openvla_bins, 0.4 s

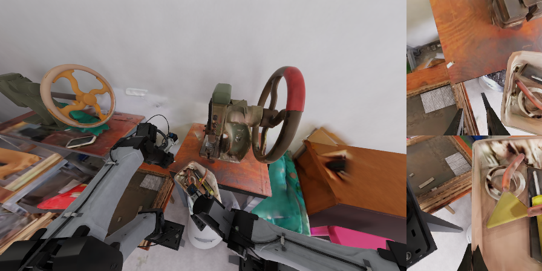R -32 290 481, -51 17 84, 71 -47 53, 3. L -163 118 556, 24 35 91, 86 36 -36, 28. Camera 644, 0 -72 -69

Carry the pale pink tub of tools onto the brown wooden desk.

160 134 120 128 153 149 0 109 115 122 128 115 115 79
